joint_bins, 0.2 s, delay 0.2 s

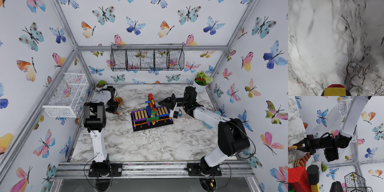R joints 17 94 59 24 -75 -91, 321 -36 267, -4 100 -4, 16 4 99, 0. L joints 0 123 94 -62 2 -73, 402 306 34, -1 -2 -100, 96 -29 -1, 19. Camera -117 68 881, 63 0 -78, -1 -100 0

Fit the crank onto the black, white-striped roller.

128 128 128 128 128 128 0 128 128 127 129 128 128 0
